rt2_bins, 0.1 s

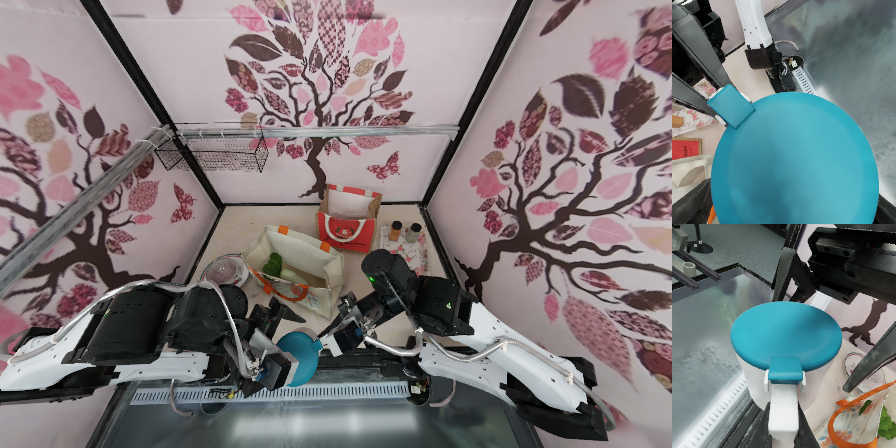R 23 -42 346, -33 85 -42, 83 48 30, 14. L 9 33 349, -5 -69 -72, -86 40 -32, 95. Camera -57 -59 799, 64 -2 -77, -3 -100 0

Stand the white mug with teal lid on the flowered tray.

0 130 122 127 128 128 127 255 128 131 132 128 128 128 0
